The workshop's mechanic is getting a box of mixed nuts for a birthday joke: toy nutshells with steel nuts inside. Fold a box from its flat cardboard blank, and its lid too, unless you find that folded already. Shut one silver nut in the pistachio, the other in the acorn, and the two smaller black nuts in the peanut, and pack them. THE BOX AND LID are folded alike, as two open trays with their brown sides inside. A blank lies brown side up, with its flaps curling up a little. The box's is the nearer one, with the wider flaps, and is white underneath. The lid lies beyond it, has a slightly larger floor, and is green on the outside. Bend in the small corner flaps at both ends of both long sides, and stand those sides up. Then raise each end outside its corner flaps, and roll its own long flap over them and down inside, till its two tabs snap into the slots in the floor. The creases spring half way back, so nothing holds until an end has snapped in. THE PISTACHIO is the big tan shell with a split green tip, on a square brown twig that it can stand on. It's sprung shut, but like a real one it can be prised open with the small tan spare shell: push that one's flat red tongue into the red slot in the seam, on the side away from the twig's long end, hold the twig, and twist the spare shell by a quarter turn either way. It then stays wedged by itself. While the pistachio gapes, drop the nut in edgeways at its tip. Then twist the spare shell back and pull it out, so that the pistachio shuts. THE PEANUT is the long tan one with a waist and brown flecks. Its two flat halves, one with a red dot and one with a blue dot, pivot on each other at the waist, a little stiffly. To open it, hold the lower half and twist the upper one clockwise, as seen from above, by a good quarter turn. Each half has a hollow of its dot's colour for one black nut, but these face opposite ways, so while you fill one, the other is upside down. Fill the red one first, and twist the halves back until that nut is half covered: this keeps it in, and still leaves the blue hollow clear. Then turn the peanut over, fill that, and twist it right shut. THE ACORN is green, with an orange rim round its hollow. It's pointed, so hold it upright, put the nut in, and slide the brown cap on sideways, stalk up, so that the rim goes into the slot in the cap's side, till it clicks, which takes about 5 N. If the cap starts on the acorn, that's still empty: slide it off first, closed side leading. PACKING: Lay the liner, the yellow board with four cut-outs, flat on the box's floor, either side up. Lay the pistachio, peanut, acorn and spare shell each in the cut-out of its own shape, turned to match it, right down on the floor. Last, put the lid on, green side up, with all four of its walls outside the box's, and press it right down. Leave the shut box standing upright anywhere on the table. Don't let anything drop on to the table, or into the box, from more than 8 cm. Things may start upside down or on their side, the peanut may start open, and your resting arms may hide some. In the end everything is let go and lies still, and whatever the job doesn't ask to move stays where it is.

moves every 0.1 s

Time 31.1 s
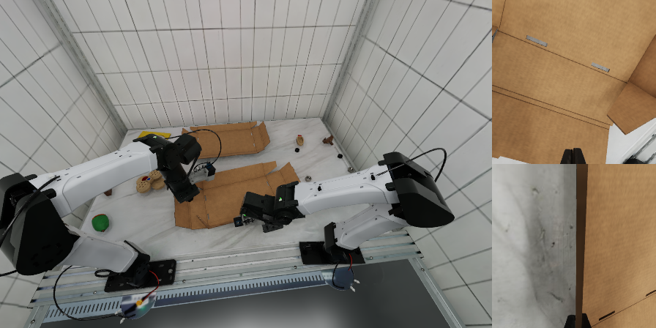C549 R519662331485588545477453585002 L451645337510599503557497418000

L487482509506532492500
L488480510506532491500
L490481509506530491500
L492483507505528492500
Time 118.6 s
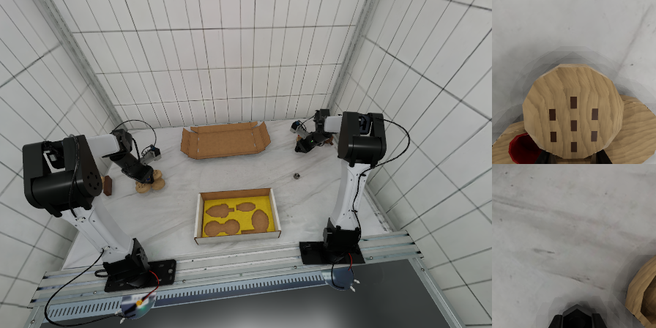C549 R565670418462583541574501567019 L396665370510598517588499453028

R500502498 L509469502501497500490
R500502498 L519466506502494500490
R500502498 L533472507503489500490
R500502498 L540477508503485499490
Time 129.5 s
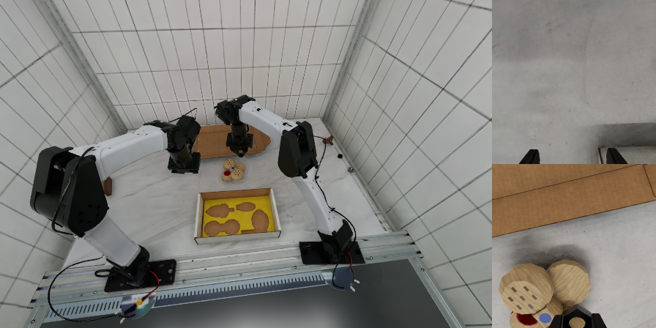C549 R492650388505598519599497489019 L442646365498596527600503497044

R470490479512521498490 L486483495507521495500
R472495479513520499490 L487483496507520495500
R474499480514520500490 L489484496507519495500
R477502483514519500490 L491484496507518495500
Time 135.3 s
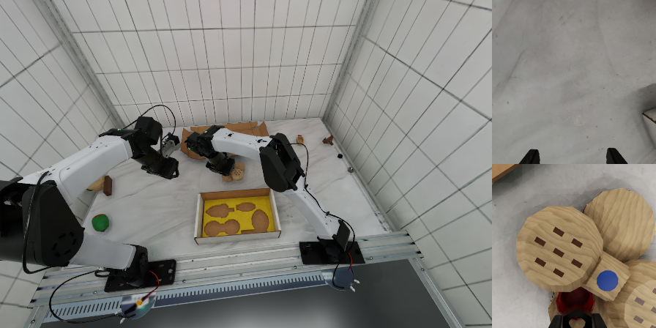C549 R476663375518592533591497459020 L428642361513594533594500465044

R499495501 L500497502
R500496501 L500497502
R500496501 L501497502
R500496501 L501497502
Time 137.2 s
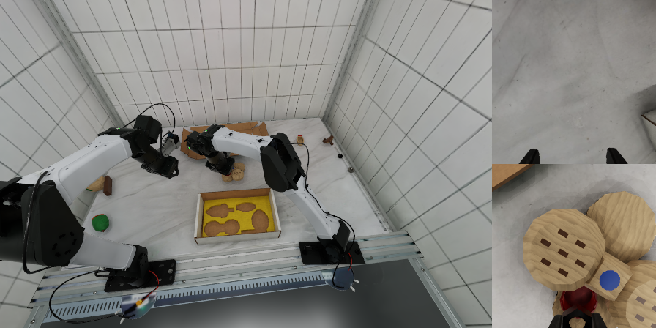C549 R476662375517592534591498459020 L429641362513593534593500465044

R503507505
R503508505
R503507505503500498490
R503507505505500497490
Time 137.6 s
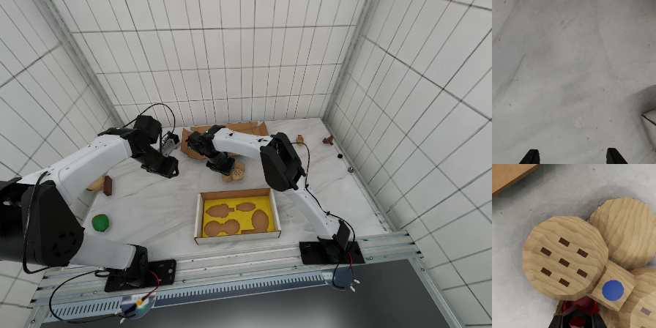C549 R476663377518592536591499459020 L429641362513593534593500465044

R503508503508500495490
R502506502511500495490
R500505501513500494490
R500506500514500494490
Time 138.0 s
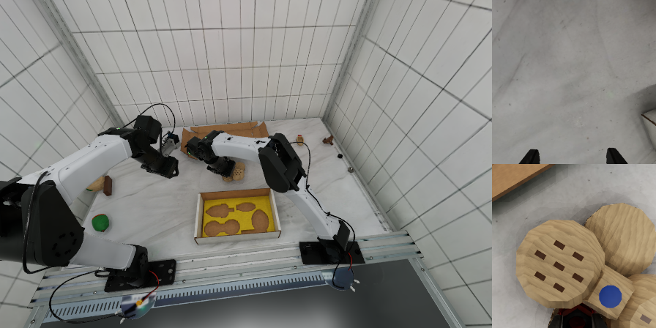C549 R477665377522587544591498459020 L429641362513593534593500465044

R499505501511501496490
R500504502507501498490
R500503502503501499490
R500504501
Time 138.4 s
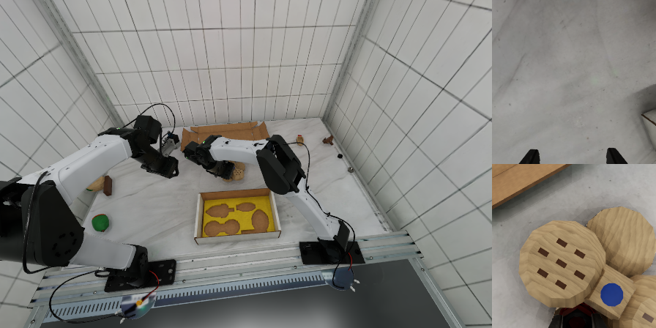C549 R477666377524583550591499459020 L429641362513593534593500465044

R501504500
R500504500
R500504500
R500504500
R500504500
R500504500
R500504500
R500504500
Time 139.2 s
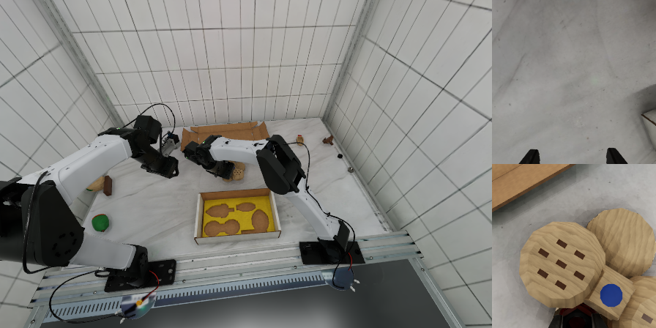C549 R477666378524583551591499458020 L429641362513593534593500465044

R500504499
R500502500500500499514
R500499501500500499508
R500499500500500499506
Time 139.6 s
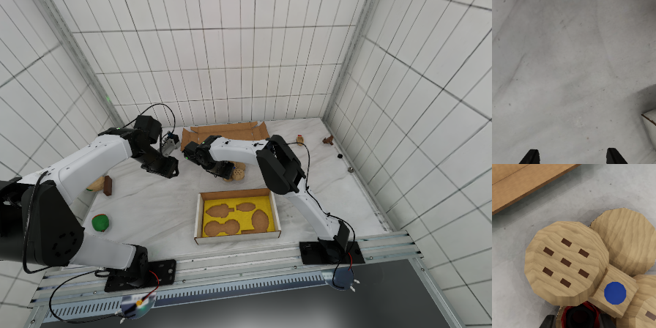C549 R477665378524582552591500458029 L429641362513593534593500465044

hold
R499489496
R498478493
R498469491497497499500
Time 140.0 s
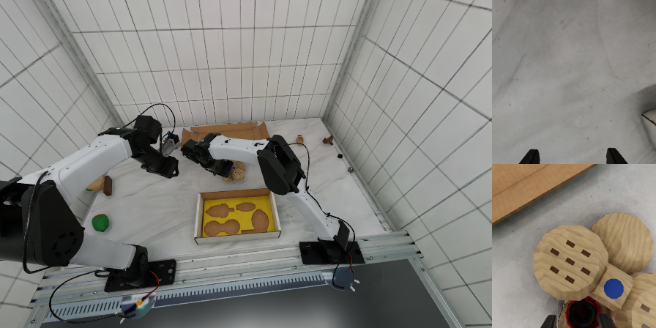C549 R476662378523582552591501458028 L429641362513593534593500465044

R500466489496494498500
R508470491491483497500
R512469494488472497500
R513471496485464499500
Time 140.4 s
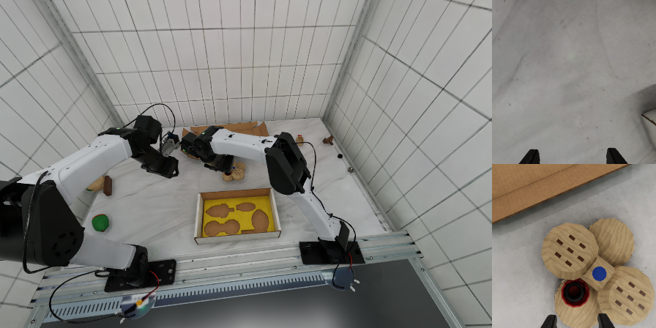C549 R478652375519584551596495473028 L429641362513593534593500465044

R511476501484461500500
R508486504483458500500
R504493502482456500500
R502497498481455500500
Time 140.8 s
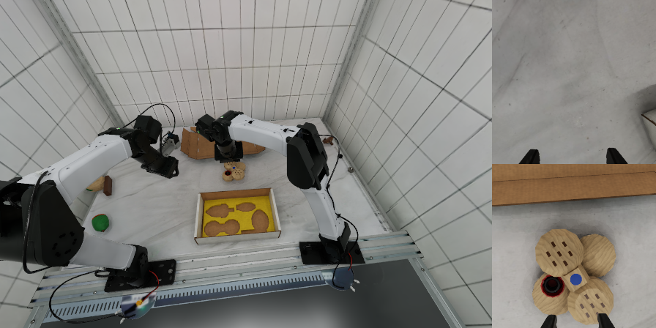C549 R485646378504590542599492508028 L429641362513593534593500465044

R502497496481454501500
R501503494484459502500
R500508493486465503500
R497508492489473504500
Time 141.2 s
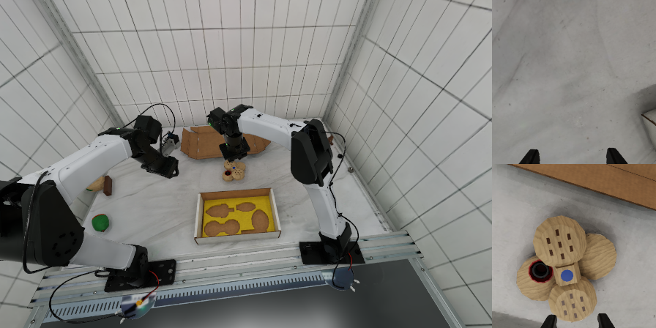C549 R489648379495596528591493541028 L429641362513593534593500465044

R495508493491479505500
R493504495494485505500
R493502496495490505500
R494500497496494505500
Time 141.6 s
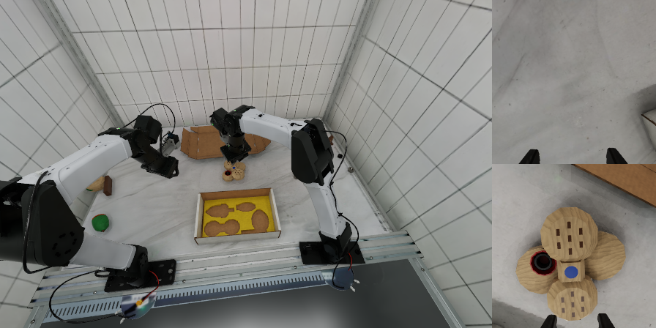C549 R490649378491597524585495553028 L429641362513593534593500465044

R494500497496496505500
R495500497497497505500
R495500498497498505500
R496500498497498505500
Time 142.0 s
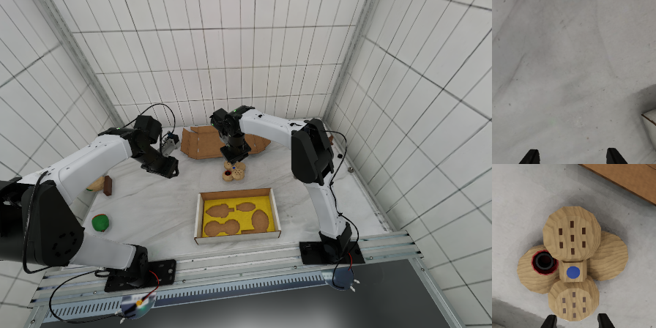C549 R490649378491597523584495554028 L429641362513593534593500465044

R495498498497498505500
R495498498497498505500
R496498498497498505500
R496498498497498505500
R496498498497498505500
R496498498497498504500
R496498498497498504500
R496498498497498504500
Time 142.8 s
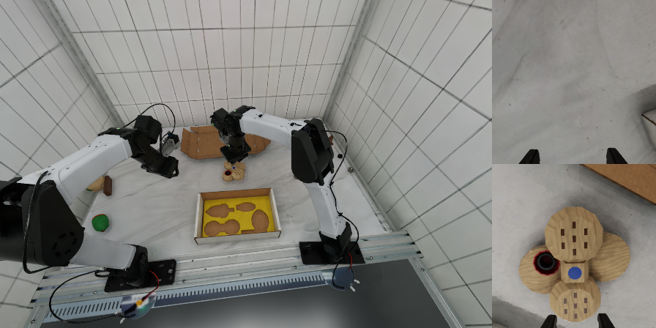C549 R489649378490597522584497554028 L429641362513593534593500465044

R496498498498498504500
R497498498498499503500
R497498499498499503500
R497498499498499503500
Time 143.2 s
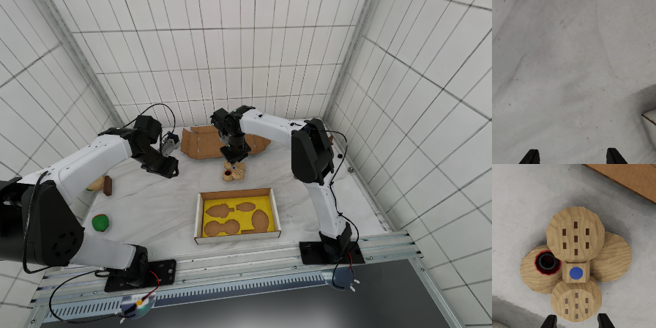C549 R489650378489597522584497554028 L429641362513593534593500465044

R497507502498499503518
R496517505499499503518
R496517504499499503511
R495520505498499502500
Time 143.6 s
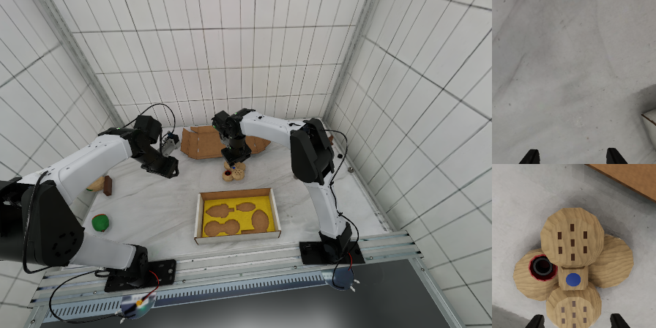C549 R490653378489597522584497554045 L429641362513593534593500465044

R494520506499499503500
R494520506498499502500
R496524504497499501500
R495523504497498501500
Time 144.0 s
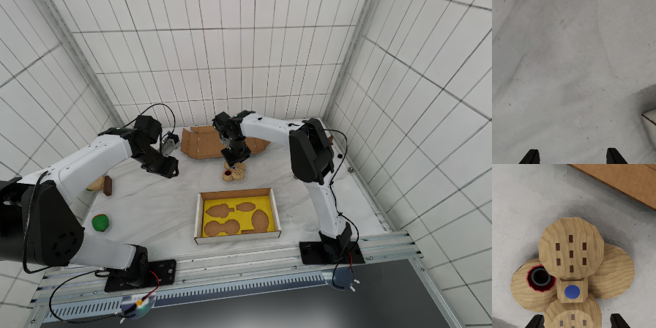C549 R489654380487596524584498554045 L429641362513593534593500465044

R495525503497498501500
R496524501496498500500
R496524500496499500500
R496524501496499500500
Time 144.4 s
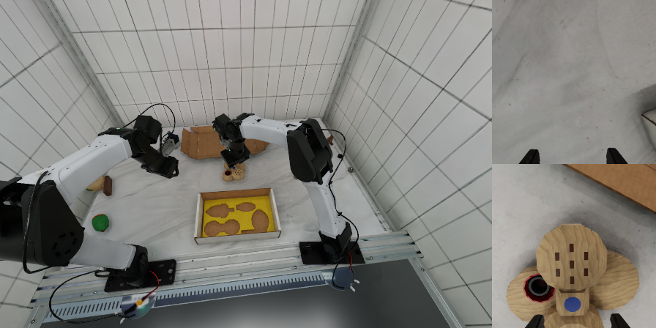C549 R488657381487596524584498554045 L429641362513593534593500465044

R497524501496499500500
R497525500496499500500
R498523499496499500500
R498520499496499500500
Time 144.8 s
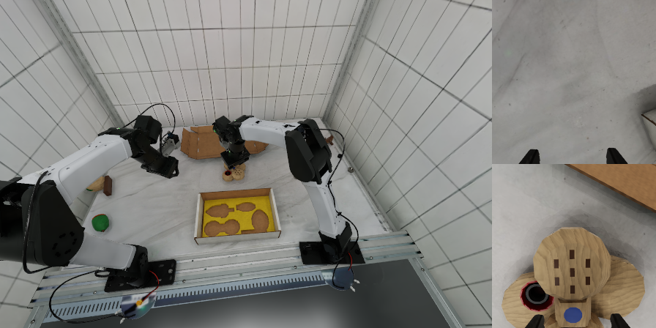C549 R488659381487596524584498554045 L429641362513593534593500465044

R498517499496499500500
R498516499496499500500
R498516499496499500500
R498516499496499500500
R498516499496499500500
R499517499496499500500
R499517498496499500500
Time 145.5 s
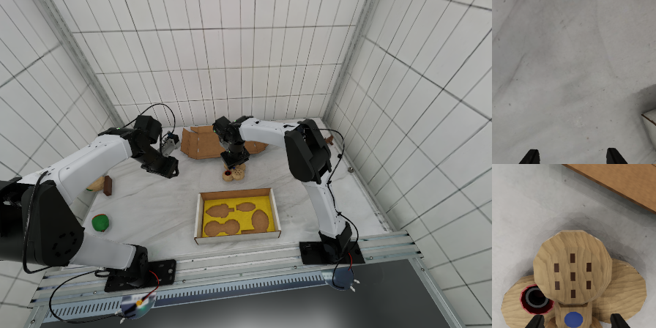C549 R488660381487596524584498554045 L429641362513593534593500465044

R499515498496499500500
R498511498496499500500
R498510498497499500500
R498509499497499500500
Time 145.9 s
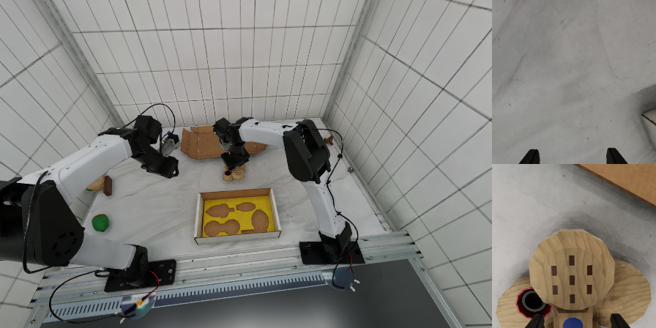C549 R488662381487596523584498554045 L429641362513593534593500465044

R498508499497499500500
R498507499
R498507499
R498507499
R498506499
R498506499
R498506499
R498506499
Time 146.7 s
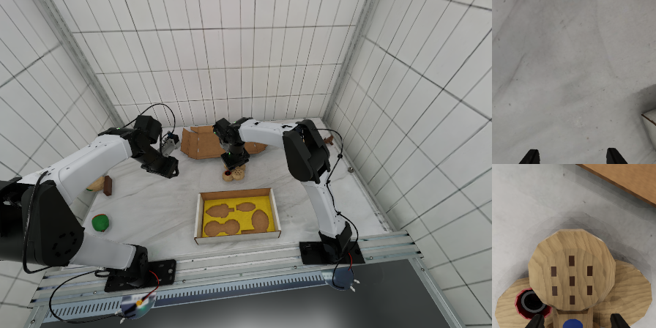C549 R488662381487596523584498555045 L429641362513593534593500465044

R498506499
R498505499
R499502500
hold
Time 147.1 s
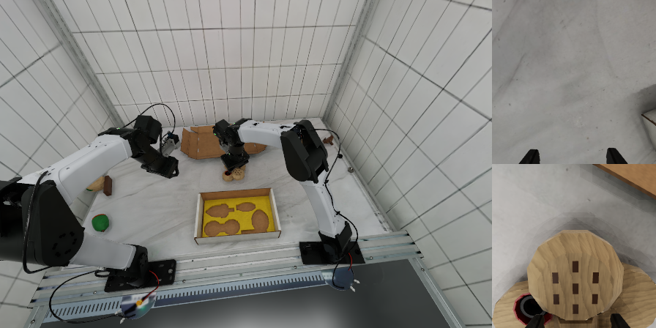C549 R488664381487597521583499555045 L429641362513593534593500465044

hold
hold
R500500500500500500493
R500500500500500500493
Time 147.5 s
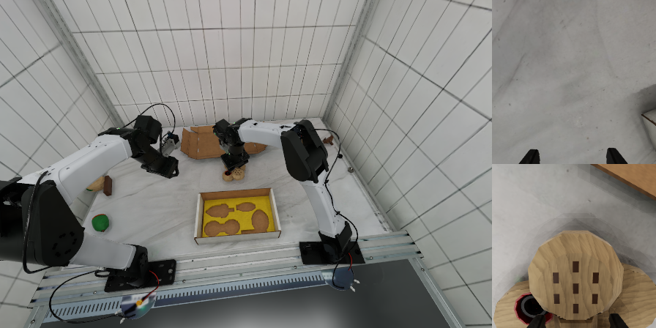C549 R488663381487597521583499555041 L429641362513593534593500465044

R500500500500500500486
R500499500500500500486
R500500500500500500486
R500500500500500500486
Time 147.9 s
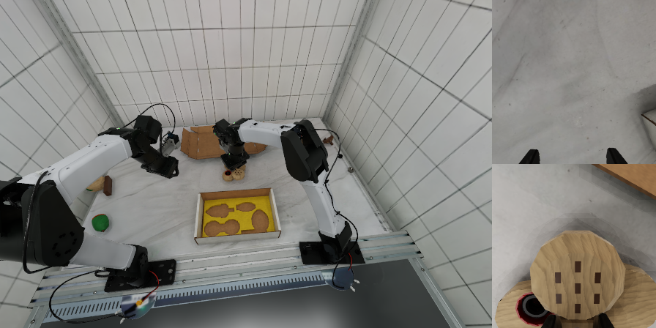C549 R488663381487597521583500555028 L429641362513593534593500465044

R500500500500500500486
R500500500501500500493
R500500500500500500493
R500500500500500500493
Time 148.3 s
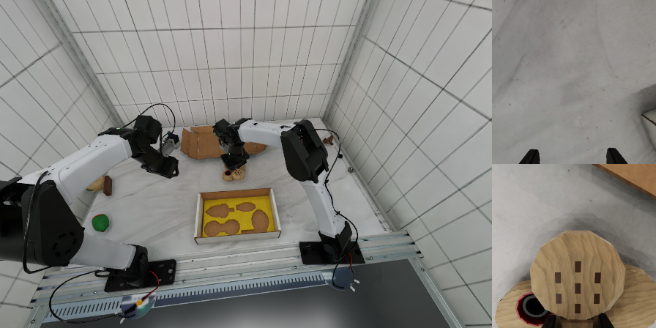C549 R488663381487597521583500555027 L429641362513593534593500465044

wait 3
R500488500 L508498512508497493500
R500476500 L517495525517493486500
R499465498499503504490 L526490534523491479500
R499458496498506507490 L531481538527491474500
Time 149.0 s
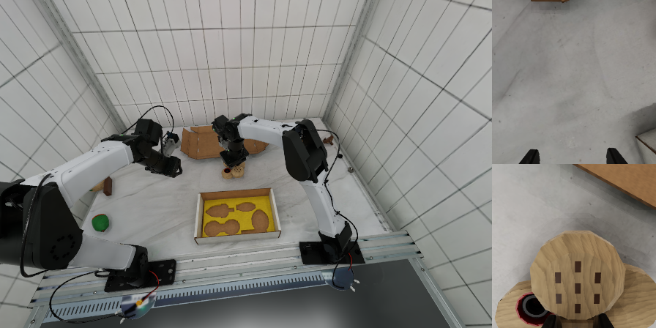C549 R487659381486597519583501555027 L431642366519588544595494470044

R500454489493512514490 L534469539531492470500
R499446484491517520490 L536462537532494468500
R496436480488521527490 L536456530531496467500
R494430477487523530490 L536449526531499466500
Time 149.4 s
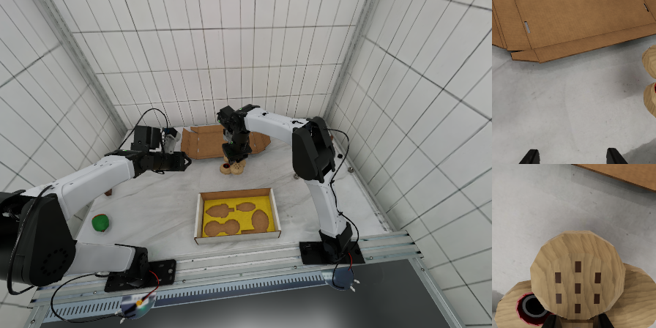C549 R487648378474596512590519540027 L440638374536567565593476474044

R493432474483523531490 L535444517531502466500
R492438472480522530490 L533441510531504466500
R491441471478520529490 L532437499530507466500
R491441470476519529490 L531435491530509467500
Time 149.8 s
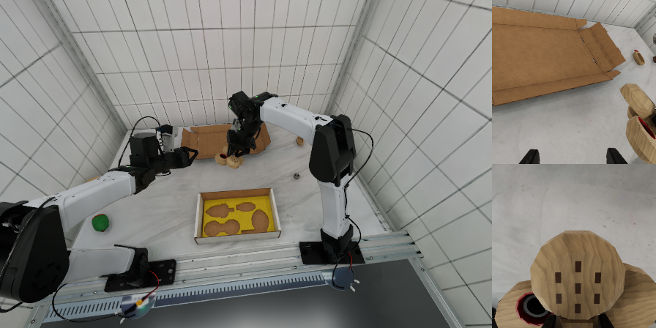C549 R486633372453588504588546513027 L448629376552537577583456466044

R491438470476517529490 L528433481529512468500
R491435470475515529490 L526433473529514469500
R491435471475513529490 L523434463528517471500
R490435471475511528490 L521436454528519472500
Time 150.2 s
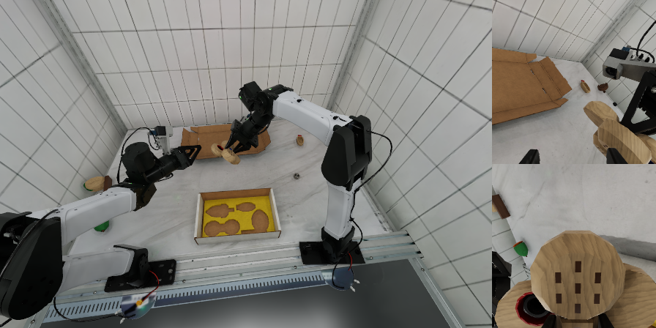C549 R484619366435575494575564485027 L456617370566505575564444448044

R491437471475508526490 L519439445528520475500
R491436473476506525490 L517442438527521477500
R492439474478504524490 L517448447524519482500
R494440475479503523490 L518454458520515486500
